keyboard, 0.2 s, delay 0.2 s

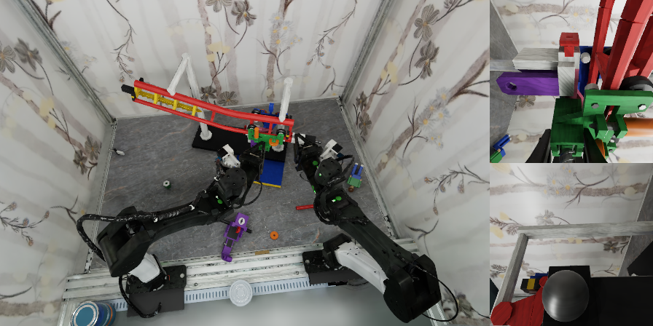R 155 668 478, -30 -1 95, -3 100 0, 19. L 39 669 445, 45 0 89, 0 -100 0, 29. Camera 961, -2 86 51, 100 2 0

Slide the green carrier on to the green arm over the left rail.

R> x15 L> z16
